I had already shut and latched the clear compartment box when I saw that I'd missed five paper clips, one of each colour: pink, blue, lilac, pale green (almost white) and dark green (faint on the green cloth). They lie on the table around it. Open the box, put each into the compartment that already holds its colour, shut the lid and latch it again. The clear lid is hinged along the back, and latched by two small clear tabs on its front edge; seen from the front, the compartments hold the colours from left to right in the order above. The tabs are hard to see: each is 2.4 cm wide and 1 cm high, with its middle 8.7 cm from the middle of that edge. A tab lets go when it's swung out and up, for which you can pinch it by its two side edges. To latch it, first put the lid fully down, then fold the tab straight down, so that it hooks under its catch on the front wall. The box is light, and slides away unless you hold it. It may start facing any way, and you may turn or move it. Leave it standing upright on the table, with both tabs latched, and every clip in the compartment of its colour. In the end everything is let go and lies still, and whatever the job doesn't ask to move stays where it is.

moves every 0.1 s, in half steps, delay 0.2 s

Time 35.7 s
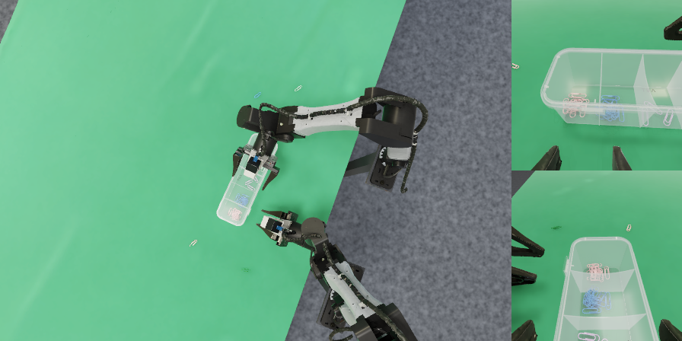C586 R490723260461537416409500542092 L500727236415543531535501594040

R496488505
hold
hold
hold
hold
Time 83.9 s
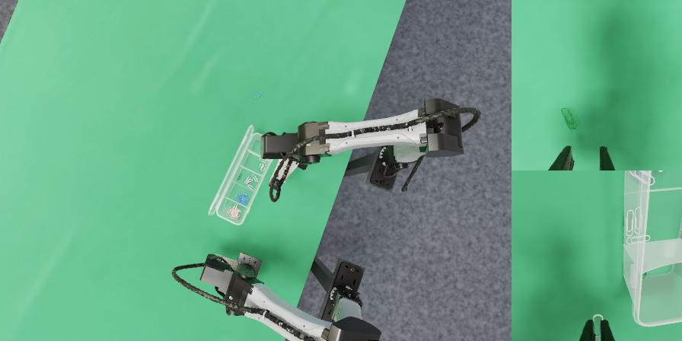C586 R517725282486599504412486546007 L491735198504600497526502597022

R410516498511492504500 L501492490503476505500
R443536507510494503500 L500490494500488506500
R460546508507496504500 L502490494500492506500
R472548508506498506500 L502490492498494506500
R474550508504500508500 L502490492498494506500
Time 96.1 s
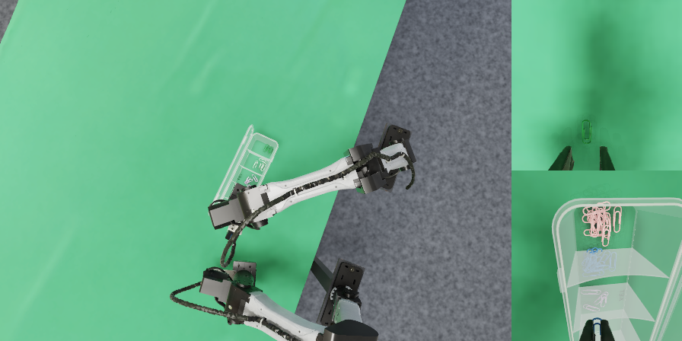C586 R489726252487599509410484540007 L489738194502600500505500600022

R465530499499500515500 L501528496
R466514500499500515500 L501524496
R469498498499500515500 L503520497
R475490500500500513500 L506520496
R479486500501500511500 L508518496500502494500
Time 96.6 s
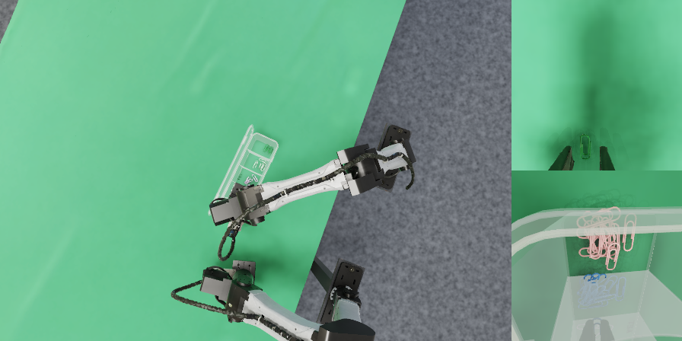C586 R488738252486599509410484539007 L488741194500600500506500600022

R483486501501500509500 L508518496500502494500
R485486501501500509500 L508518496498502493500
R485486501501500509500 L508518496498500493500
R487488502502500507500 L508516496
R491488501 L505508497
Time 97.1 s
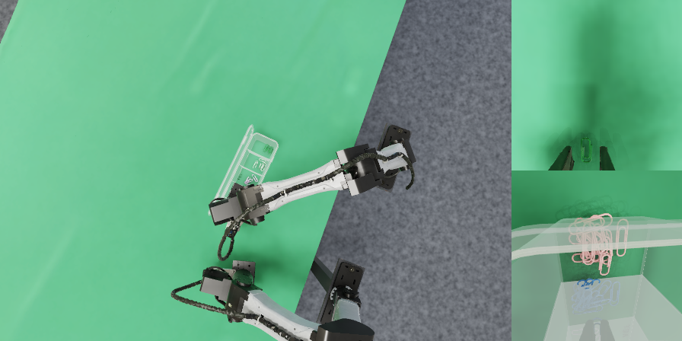C586 R487739252485598508410483540007 L488742194500600500506500600022

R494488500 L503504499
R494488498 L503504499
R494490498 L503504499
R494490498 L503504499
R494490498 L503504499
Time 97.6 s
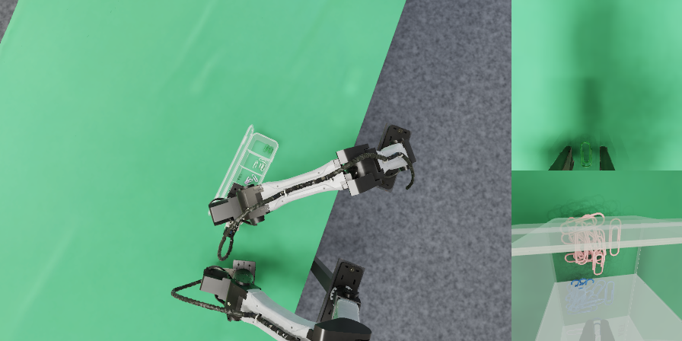C586 R486738253483598509410480539007 L489743194502600500506500600022

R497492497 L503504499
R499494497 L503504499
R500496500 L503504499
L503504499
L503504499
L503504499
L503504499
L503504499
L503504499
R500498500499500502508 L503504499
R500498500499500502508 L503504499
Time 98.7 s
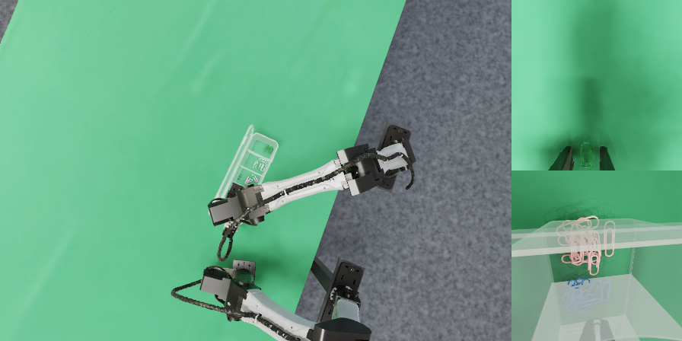C586 R485738252482598509410480539007 L489743194502600500506500600022

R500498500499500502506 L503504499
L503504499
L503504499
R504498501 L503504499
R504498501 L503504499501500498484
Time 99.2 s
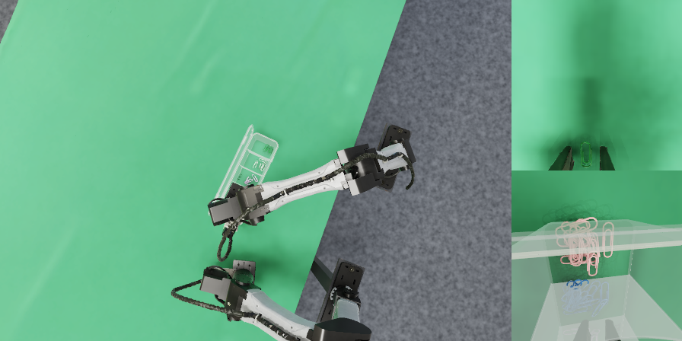C586 R484738252481598509410479539014 L489743194502600500506500600022

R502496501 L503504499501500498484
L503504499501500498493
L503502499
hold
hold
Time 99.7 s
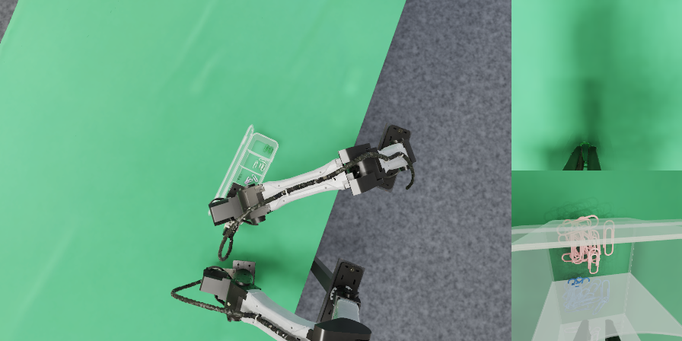C586 R485737252481598509411479539014 L489743194502600500506500600007

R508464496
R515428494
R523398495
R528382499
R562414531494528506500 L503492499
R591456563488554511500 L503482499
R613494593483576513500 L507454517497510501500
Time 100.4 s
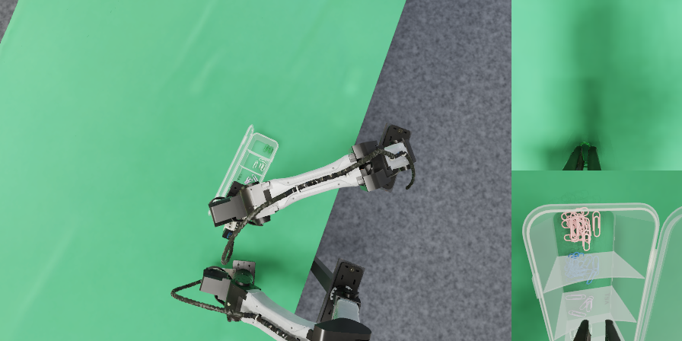C586 R485725253478597508411477540014 L489743194502600500507500600007

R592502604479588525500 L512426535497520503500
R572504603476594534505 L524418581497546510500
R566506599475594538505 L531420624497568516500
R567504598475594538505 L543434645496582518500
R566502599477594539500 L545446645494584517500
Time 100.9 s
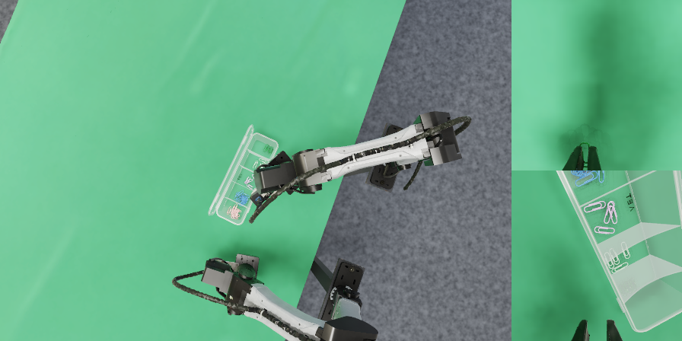C586 R514721272476596510440477576017 L491737201502600499520501598007

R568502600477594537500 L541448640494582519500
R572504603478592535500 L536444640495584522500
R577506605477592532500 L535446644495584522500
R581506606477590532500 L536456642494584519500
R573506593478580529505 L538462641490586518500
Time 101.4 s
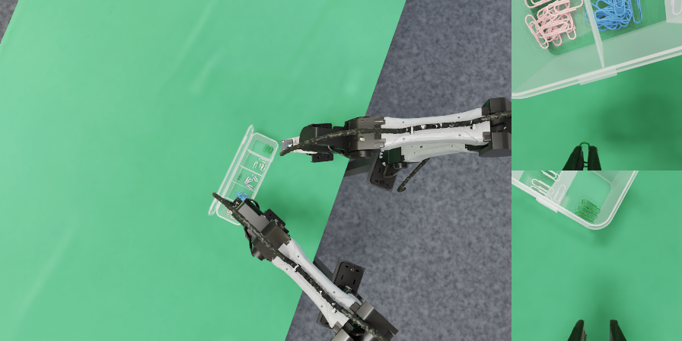C586 R534723294464592517498481598020 L503729233492600500571506570007

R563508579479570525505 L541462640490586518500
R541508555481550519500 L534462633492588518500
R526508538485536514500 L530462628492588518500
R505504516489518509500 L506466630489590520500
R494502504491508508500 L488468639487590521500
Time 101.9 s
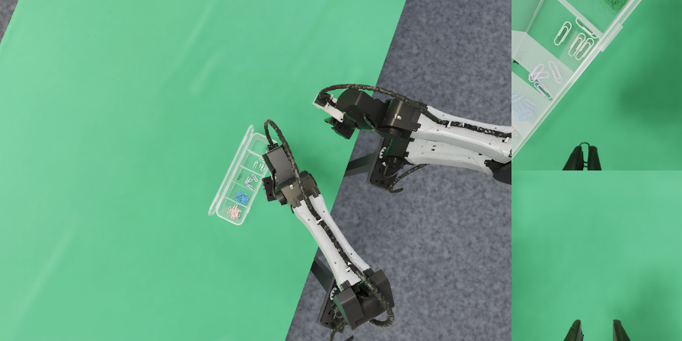C586 R551724312461588528548494587025 L512724263484599504597515520007

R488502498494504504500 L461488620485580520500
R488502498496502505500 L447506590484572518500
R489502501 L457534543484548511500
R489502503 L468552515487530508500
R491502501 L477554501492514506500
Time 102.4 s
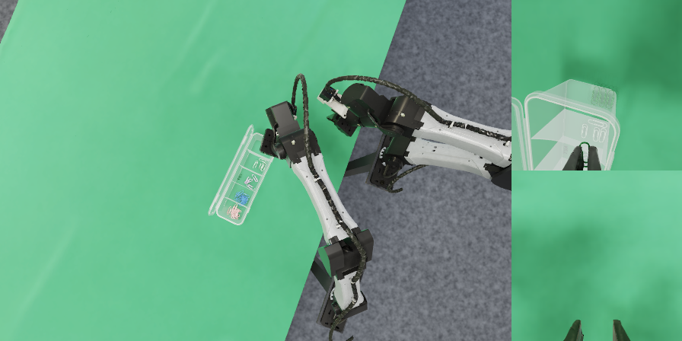C586 R552724313460587527553498585025 L507724290477597511592525471007

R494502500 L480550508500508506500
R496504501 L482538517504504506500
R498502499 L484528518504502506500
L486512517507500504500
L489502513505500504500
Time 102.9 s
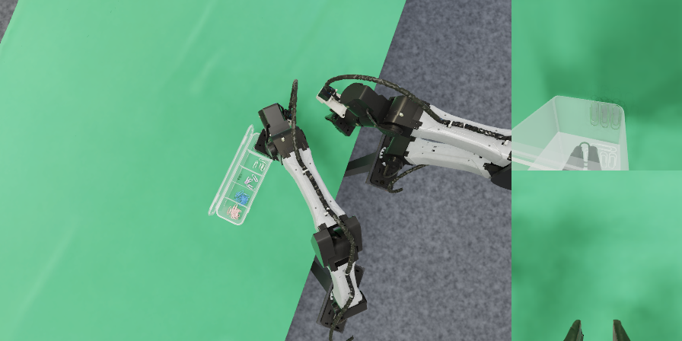C586 R551724313458587527553499585025 L504735289477597506589523461007

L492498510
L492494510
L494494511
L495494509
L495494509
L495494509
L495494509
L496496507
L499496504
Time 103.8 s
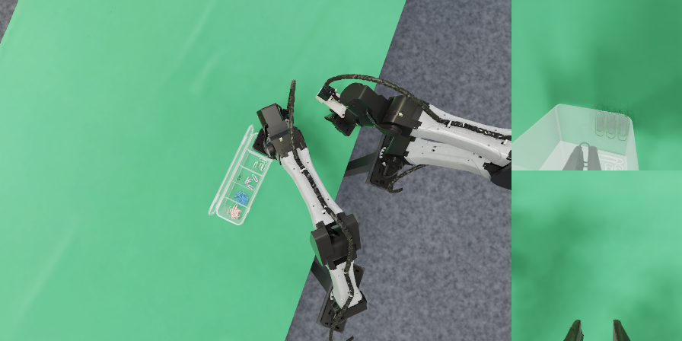C586 R551724313459587527553499585025 L503737290476597507589525461007

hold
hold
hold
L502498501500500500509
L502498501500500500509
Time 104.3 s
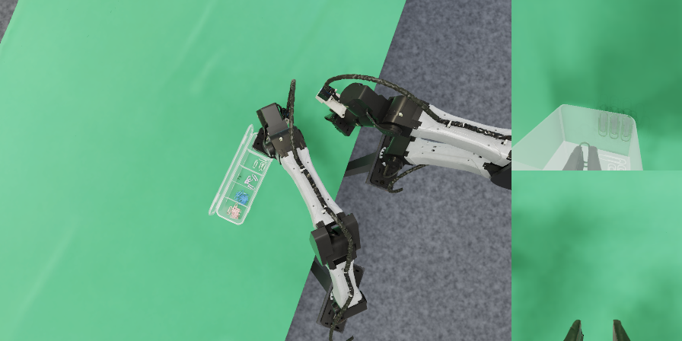C586 R551724313459587527553499585025 L502737291475597508588526461007

L502498501500500500506
hold
hold
hold
hold
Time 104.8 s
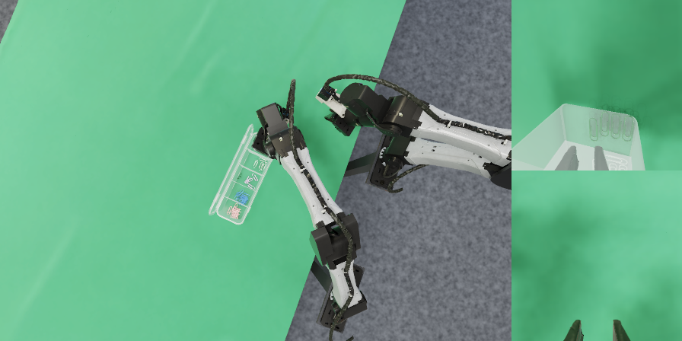C586 R551724313459587527553499585025 L502737291475596508588526461015

hold
L510464495
L520430492
L524400485
L528380480
L509362459506500502519
L486350439509498505519
L463352421512498508530
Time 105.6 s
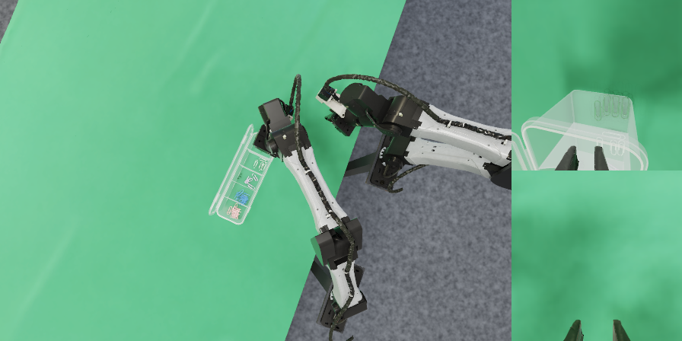C586 R551724313459587527553499585025 L503729291475597508588526460015

L443366410512498508521
L430400397504500506517
L427426394497504501507
L432468398491506495500
L436494406488508492500
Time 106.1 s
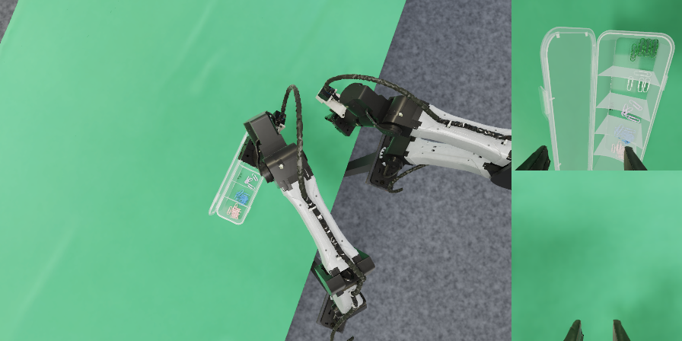C586 R551724313459587527553499585025 L495703280469594516587535466057

L458518440490508491500
L478540472492510491500
L491564495492510491500
L495586509491508489500
L515570501487506475500
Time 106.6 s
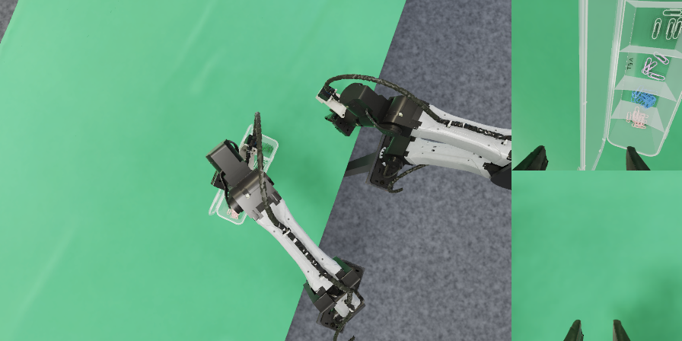C586 R551724313459587527553499585025 L479701264470595511589532466060

L537542491485504463500
L555510480489504469500
L567492467492502479500
L572496458495492484500
L567488461501482490500
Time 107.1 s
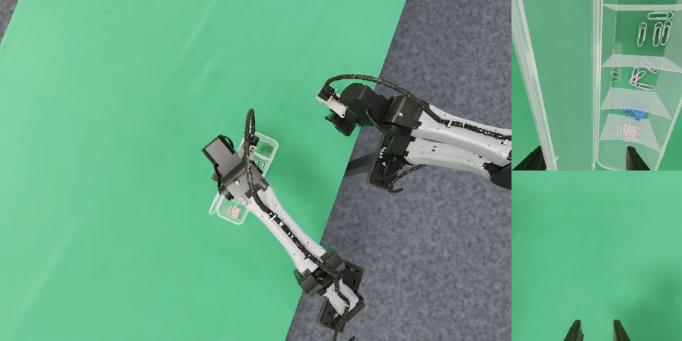C586 R551724313459587527553499585025 L481712265482598505590518461060

L560484477509470497505
L553488486511460497505
L545498491513452498506
L540508494513448498500
R469502460484496505494 L538514493513446498505
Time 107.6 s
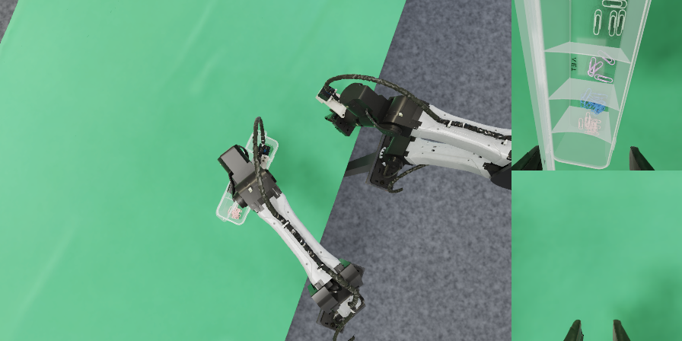C586 R551724313459587527553499585025 L492714258488599500595511472065

R437504421467490510494 L535514497513446498500
R410506389455486517491 L527516502515446501505
R394498379448490523494 L522516505515446501500
R386490379445494528492 L515520505515450501500
R380486377442494529494 L509520505514454502500
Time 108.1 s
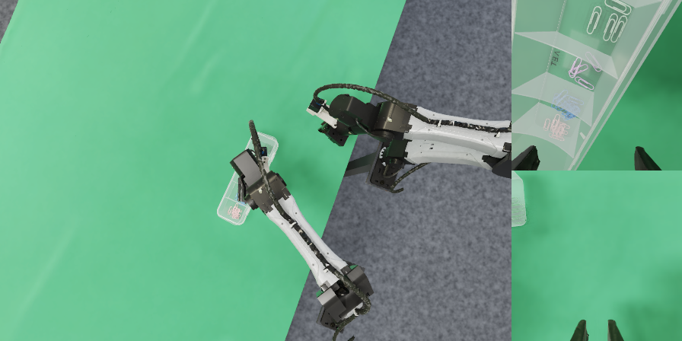C586 R544727301457590511547512587016 L498721256489599499599511502073

R385484387446494529494 L509518505512468502500
R391480395451494528500 L510514503510480503500
R410474420460496525500 L515514501508490502500
R425472440467498523500 L520522496506494500500
R447472464479500518500 L520522496
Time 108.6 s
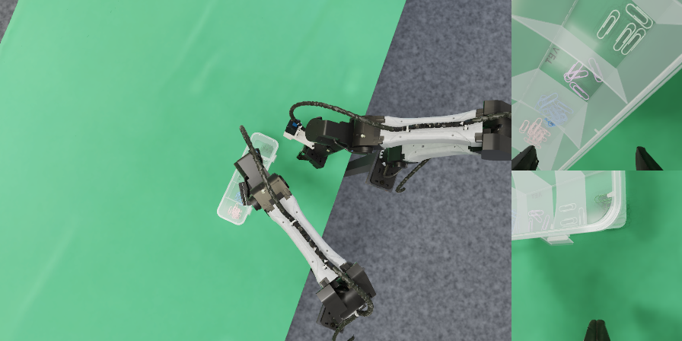C586 R528730278449584481540542581002 L499727257488599501597511523074

R463476477487500515500 L520520496
R473482487492498510500 L521520494500498494500
R478486491495498509500 L521520494498500493500
R482488492498498508500 L521520494498500493500
R484488493498498506500 L521520494498500493500
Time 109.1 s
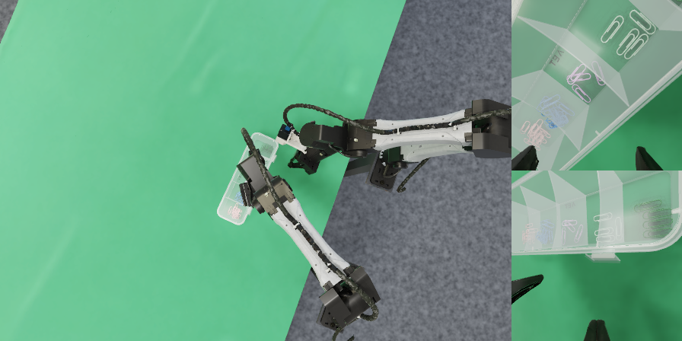C586 R522728273444578473537553576002 L499727257485599504596514525074

R485490493 L521520494498500493500
R489494496 L521520494498500493500
R494498498 L521520494498500493500
L521520494498500493500
L521520494498500493500
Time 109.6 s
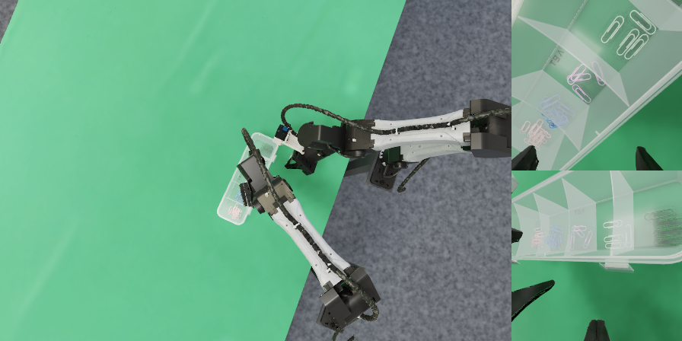C586 R519726272442577472535555576002 L499727257485599504596514525074

L521520494498500493500
R491502510 L521522492498500493500
R479504518500496500500 L523522493498500493500
R472512522 L526524492499500491500
R472516522 L528526490499500491500
R480514515 L528526490499500491500
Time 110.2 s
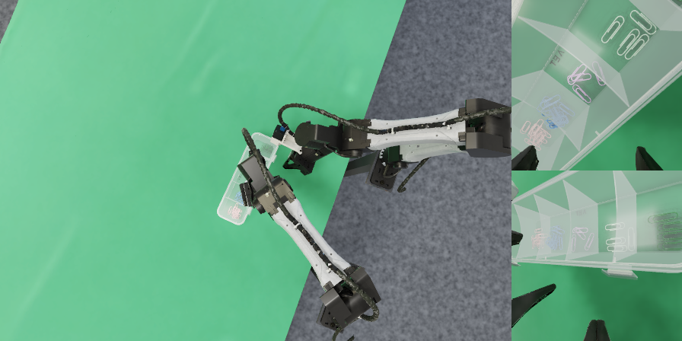C586 R517727273443577471535555576002 L499727257484599504596514525074

R482510511 L528528490497500491500
R482508511 L531528489497500491500
R484506511 L531528489495500488500
R486510512 L531528489495500488500
R487510513 L531528489495500488500
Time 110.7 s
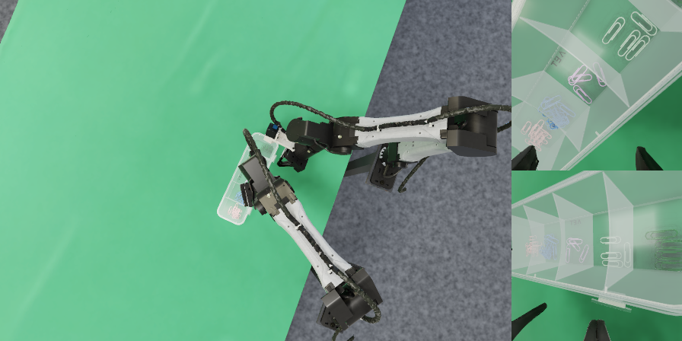C586 R514730274444577470534555576002 L499727257483598505595515525074

R489508513 L531528489495500488500
R489506513 L531528489495500488500
R490504511 L531528489495500488500
R489504513 L531528489496500486500
R489502513 L531528489496500486500
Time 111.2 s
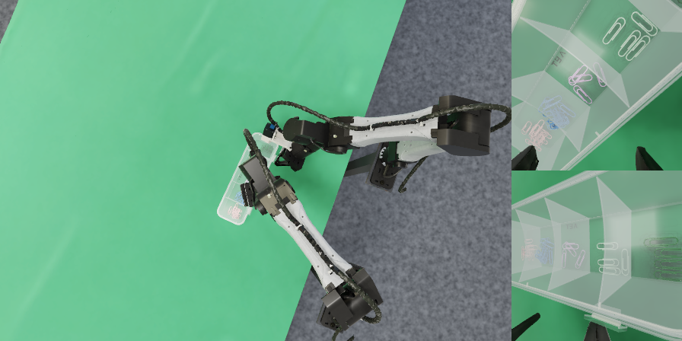C586 R512732275444577469534555576002 L499727257482598505595516526074

R489500513 L531528489496500486500
R492500512 L531528489496500486500
R494498513 L531528489496500486500
R494498513 L531528489496500486500
R494498513 L531528489496500486500
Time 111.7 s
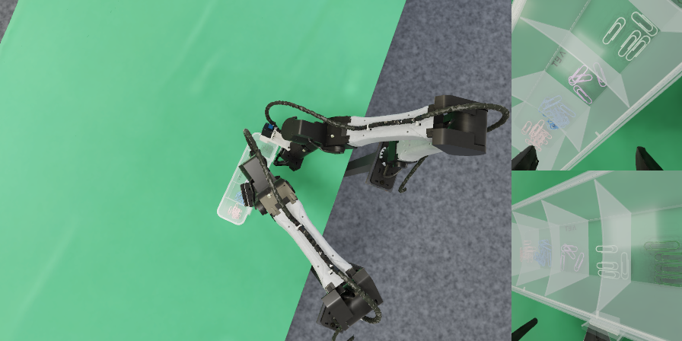C586 R511733275444577469534555576002 L499727257482598505595516526074

R494498511 L531528489496500486500
R495498509 L531528489496500486500
R495498509 L531528489496500486500
R496498507 L531528489496500486500
R496498505 L531528489496500486500
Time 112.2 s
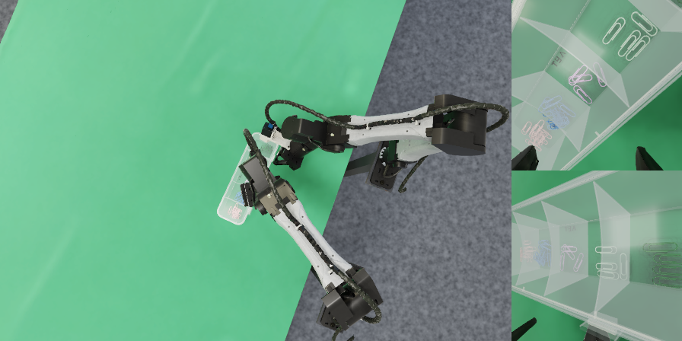C586 R511733275444577469533555576002 L499727257482598505595516526074

R497498503 L531528489496500486500
R497498503 L532528487496500486500
L532528487496500486500
L532528487496500486500
L532528487494500485500
L532528487494500485500
L532528487494500485500
L532528487494500485500
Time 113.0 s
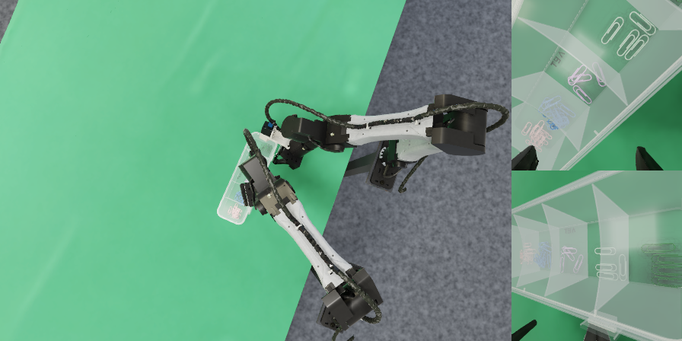C586 R511733276443576469533555577002 L499727257482598505595516526074

L532528487494500485500
L532528487494500485500
L532528487494500485500
L532528487494500485500
L532528487494500485500
L517508493494500485500
L501490498494500485500
L502470494498496487500
R506504496 L507454484501492490500
R516488490 L516464465514476488473
R523468487 L517470459527460488473
R521458482501498490500 L518472458541446490464
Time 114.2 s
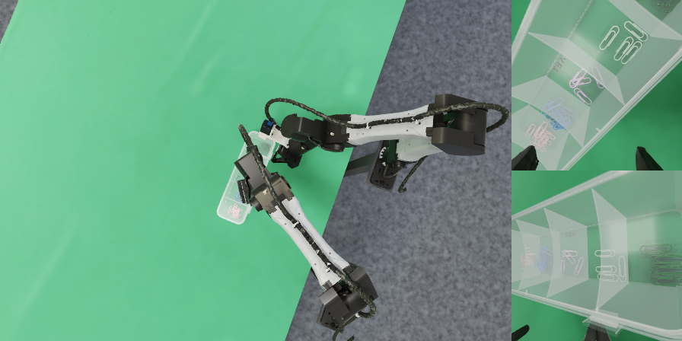C586 R510732277442576471533555577002 L498724259486599506596512527068

R513452479505496485500 L511474468549440493477
R498470474515492467500 L507478477554438495470
R497494470522490451500 L503482484556438495481
R495518471529490438500 L502484486556438489491
R506534475534490429500 L499480489558440483500
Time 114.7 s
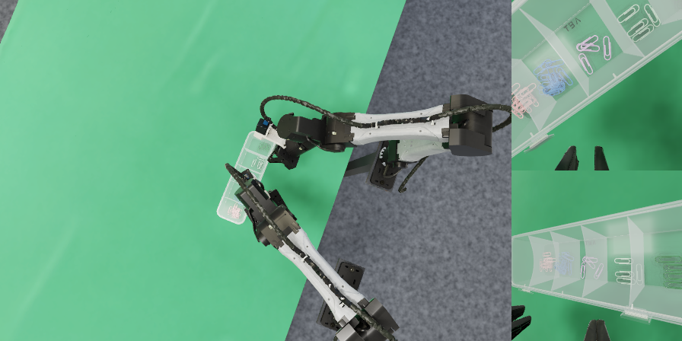C586 R505721275443578474532551580002 L501723248489597521582497557010

R515538480537490426500 L497478491559442479500
R516530482539490424500 L500480487560444477500
R525530487539490424500 L503480490560446477500
R534530492539488424500 L504480493560448477500
R553546498531492437500 L498492499550460483500
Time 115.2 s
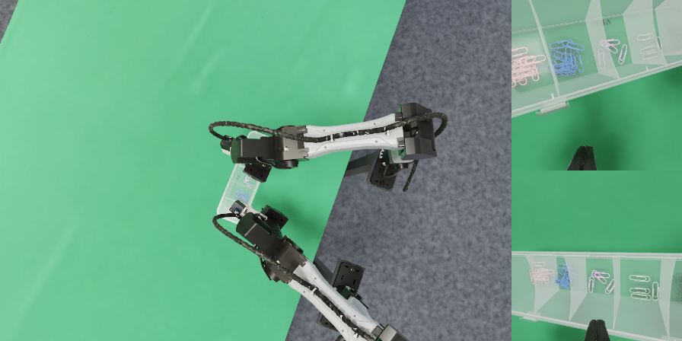C586 R492719269469594488538524589002 L502723241487589543553469579002

R566556505521494450500 L493506502539472490500
R576552506512496462500 L491502508527484496500
R564540504509498471500 L492494510519492500500
R555540499506498477500 L494486511514496502500
R547536497504498480500 L496490507510498503500
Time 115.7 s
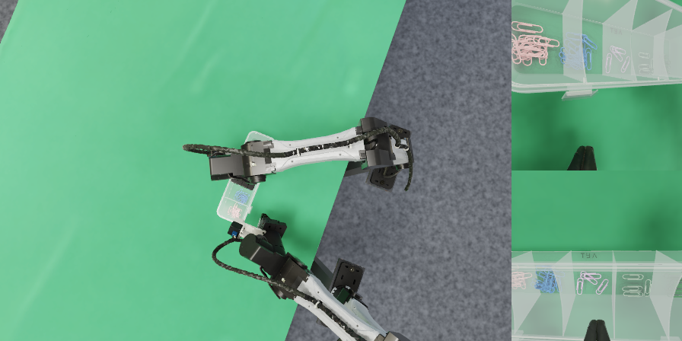C586 R491724269490599500538504592002 L502726238484580558531448580002

R542530495503498484500 L499494502508498502500
R536520493502498486500 L502496501506498502500
R534514492502498488500 L503496499
R534514492502498488500 L500494500
R533514494502498488500 L499490502
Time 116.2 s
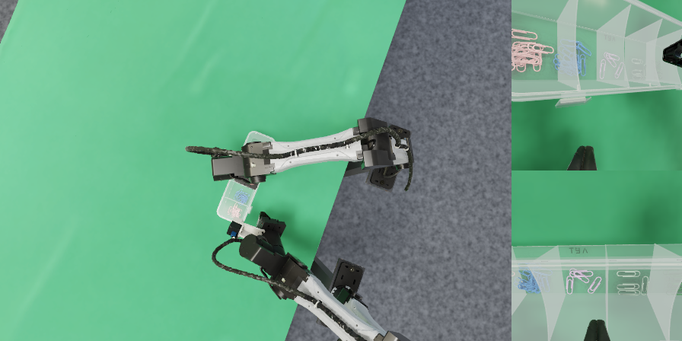C586 R494728269493600501538502592002 L502725240483578560530446578002

R533514494502498486500 L500494500
R532514493502498486500
R530514493502498488500
R529514495500498487500
R529514495500500487500
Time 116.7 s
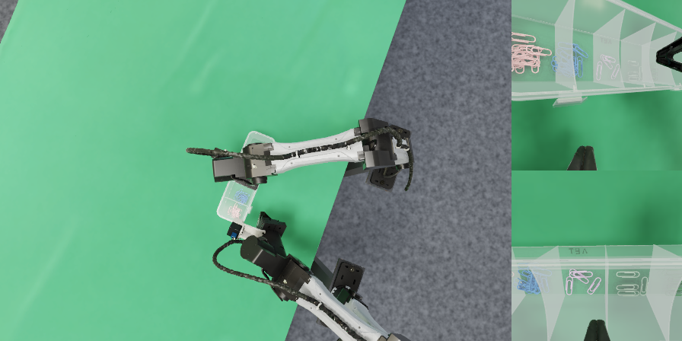C586 R494728269492600502537501593002 L502724240482576562531445577002

R529514495499500485500
R529514495499500485500
R529514495499500485500 L486510504501498498500
R529516495499500485500 L474518508501496498500
R529516495499500485500 L467522512501494498500
R529518495499500485500 L466522514
R529520495499500485500 L465510516
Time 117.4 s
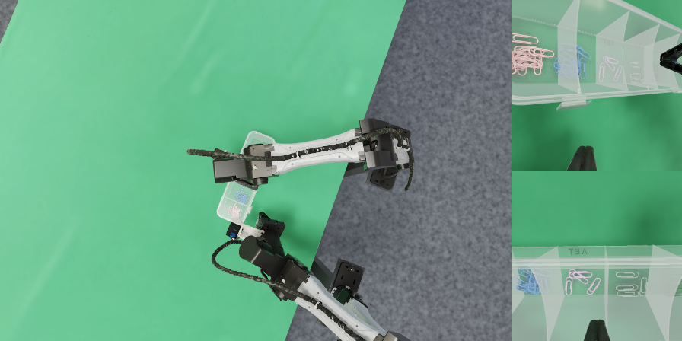C586 R494728269491600503537500593002 L501726240482577561529445578002

R529520495499500485500 L465502516503498505500
R529520495499500485500 L468500515
R529522495499500485500 L472504514
R529522495499500485500 L475504511
R529522495499500485500 L477504512
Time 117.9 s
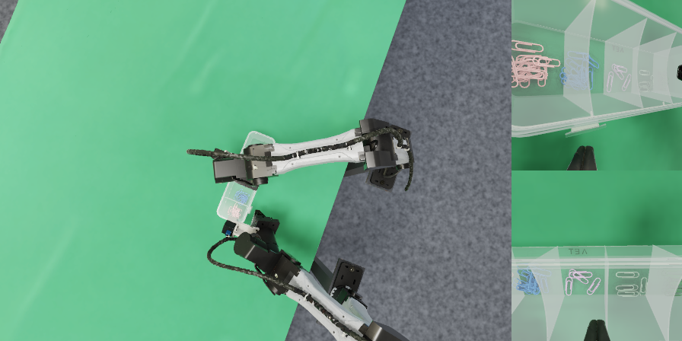C586 R494728269491600503537500593002 L497729241482577561528444578002

R529522495499500485500 L477502512
R529522495499500485500 L477502512
R529522495499500485500 L478502510
R529522495499500485500 L480502508
R529522495499500485500 L482500509
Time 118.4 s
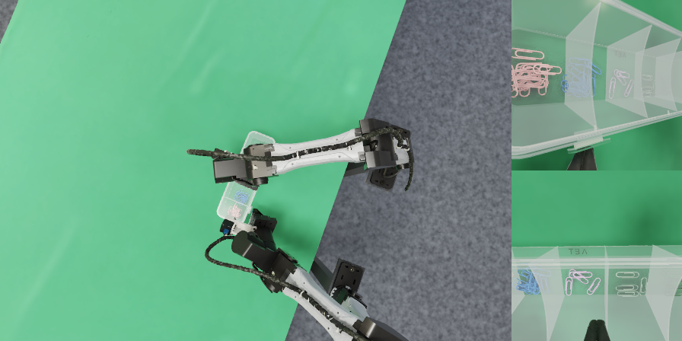C586 R494728269491600503537500593002 L496730241481577561527444578002

R529522495499500485500 L482498509
R529522495499500485500 L482496509
R529522495499500485500 L482496509
R529522495499500485500 L485494508
R529522495499500485500 L490494505
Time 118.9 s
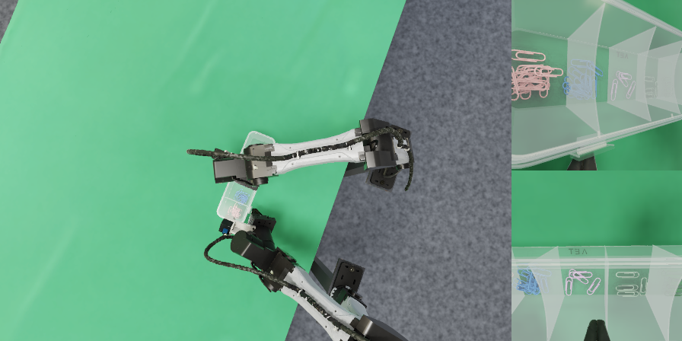C586 R494728269491600503537500593002 L495731242482577561527444579002

R529522495499500485500 L491494503
R529522495499500485500 L492494504
R529522495499500485500 L492494504
R529522495499500485500 L492494504
R529522495499500485500 L493494502
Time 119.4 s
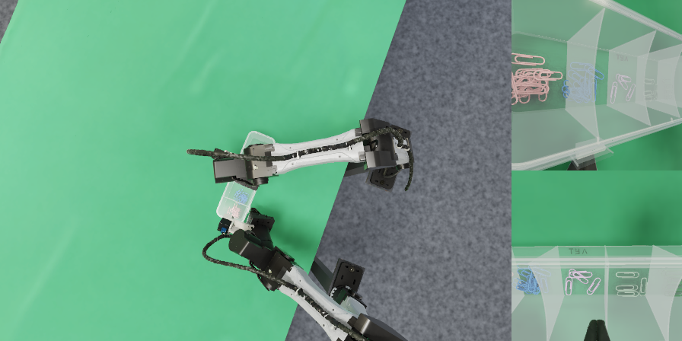C586 R494728269491600503537500593002 L495731242482577561527444579002

R529522495499500485500 L495494503
R529522495499500485500 L496496501
R529522495499500485500 L496498501
R529522495499500485500 L497498501
R529522495499500485500 L497498501
R529522495499500485500 L497498501
R529522495499500485500 L497498501
R529522495499500485500 L497498501
R529522495499500485500 L497498501
R529522495499500485500
R529522495499500485500 L497498501
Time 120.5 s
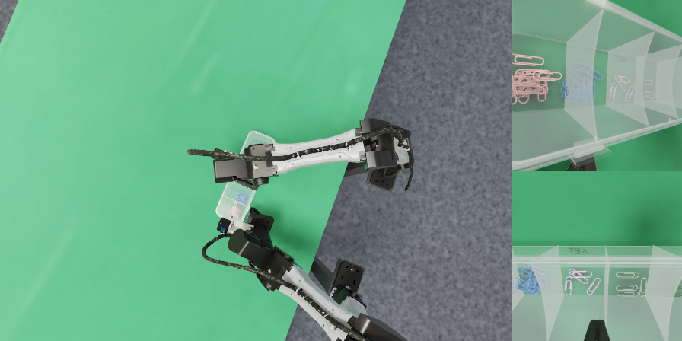C586 R494728269491600503537500593002 L494731242482577561527444578002

R529522495497500484500
R529522495497500484500
R529522495497500484500
R530522493497500484500
R530522493497500484500 L515480494
R530522493497500484500 L529460488
R516502495497500484500 L546440481488500505517
R501482498497500484500 L565434475477500505517
